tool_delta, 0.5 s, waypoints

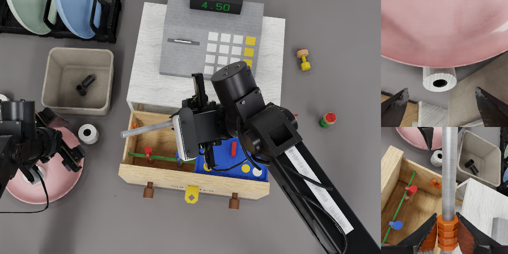R -14 677 205, -66 72 20, -16 -39 91, 20. L -256 842 219, 31 88 36, -65 -8 75, 68. Camera 907, 2 96 28, 100 -2 0

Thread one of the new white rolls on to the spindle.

R500500500500500500480 L503494507499497479501
